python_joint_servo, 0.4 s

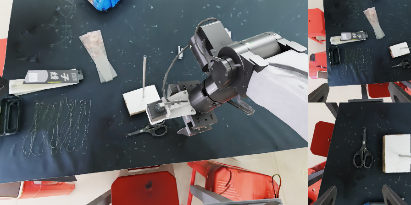R joints 19 95 71 -64 -25 -86, 256 -59 104, -13 42 -90, 96 27 -1, 72. L joints 11 76 98 -85 7 10, 270 265 303, 45 -2 -89, -1 -100 2, 92. Camera 151 10 555, 31 -4 -95, -6 -100 2
right.servo_j([0.337, 1.664, 1.237, -1.117, -0.440, -1.506])
right.gripper.move(0.072)
left.servo_j([0.197, 1.324, 1.711, -1.486, 0.124, 0.182])
left.gripper.move(0.092)

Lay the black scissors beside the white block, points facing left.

finish()
